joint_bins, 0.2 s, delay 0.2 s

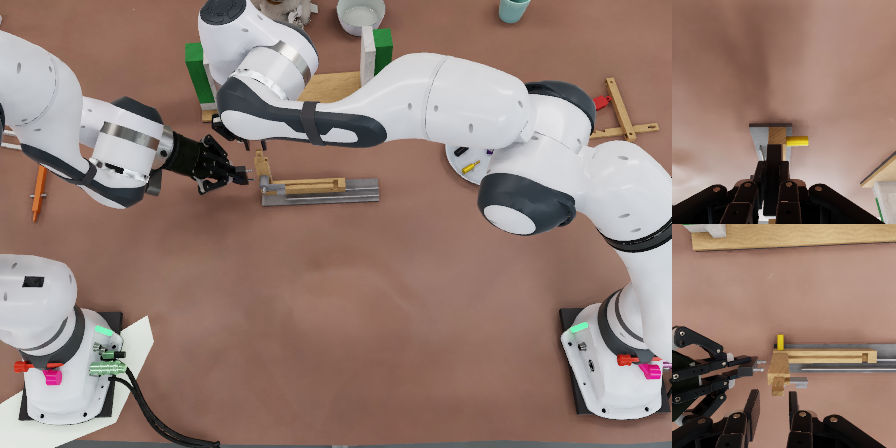R joints 65 46 -4 -60 4 105 59, 339 158 205, 1 -1 -100, 5 -100 1, 28. L joints -5 6 -28 -153 -100 146 -31, 337 214 82, 4 -70 -71, 100 5 1, 14. Camera -298 -1 1232, 41 1 -91, -1 -100 -1

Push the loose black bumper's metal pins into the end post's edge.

128 129 128 126 128 131 128 80 128 128 128 128 128 128 128 0
